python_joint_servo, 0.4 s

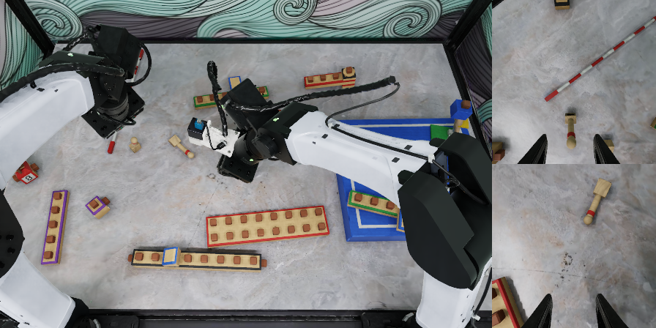R joints 43 116 83 -30 -14 -26, 325 50 77, 17 47 -87, 95 -31 2, 43. L joints -12 104 81 -50 -22 -57, 406 279 127, 35 30 -89, 73 -68 6, 46. Camera -3 7 717, 45 0 -89, 0 -100 0
right.servo_j([0.758, 2.025, 1.441, -0.530, -0.241, -0.457])
right.gripper.move(0.043)
left.servo_j([-0.202, 1.819, 1.413, -0.876, -0.386, -1.000])
left.gripper.move(0.046)

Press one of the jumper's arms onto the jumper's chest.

right.servo_j([0.808, 2.163, 1.627, -0.451, -0.118, -0.224])
right.gripper.move(0.042)
left.servo_j([-0.061, 1.644, 1.190, -0.611, -0.349, -0.779])
